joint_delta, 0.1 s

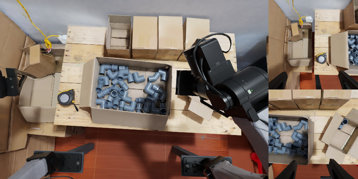R joints 30 90 100 -81 9 29, 296 -166 236, 34 3 -94, 0 -100 -3, 60. L joints 11 76 100 -83 6 10, 280 351 302, 50 0 -86, 0 -100 0, 92. Camera 154 -2 753, 21 0 -98, 3 -100 0

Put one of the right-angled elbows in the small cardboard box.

R556563549511519589489
